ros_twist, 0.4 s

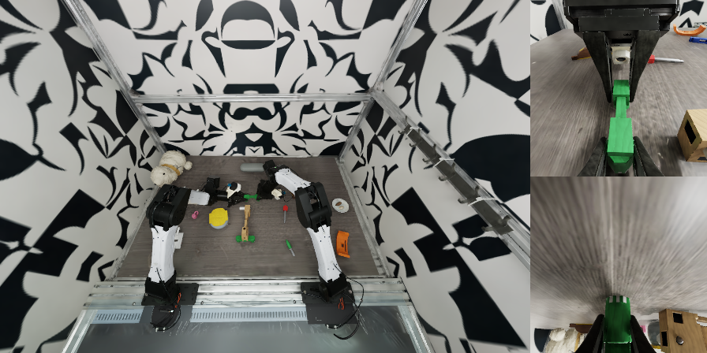R 426 -29 29, -2 51 -86, -100 -4 0, 21. L 424 43 26, 6 -96 -27, -100 -5 -2, 22. Camera -54 -57 801, 63 -1 -78, -1 -100 1

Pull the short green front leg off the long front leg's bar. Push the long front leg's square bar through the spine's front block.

right_twist: {linear: {x: 0.001, y: -0.001, z: 0.001}, angular: {x: 0.00, y: -0.01, z: 0.00}}
right_gripper: {position: 0.000}
left_twist: {linear: {x: 0.001, y: 0.002, z: 0.000}, angular: {x: -0.01, y: 0.01, z: 0.00}}
left_gripper: {position: 0.000}
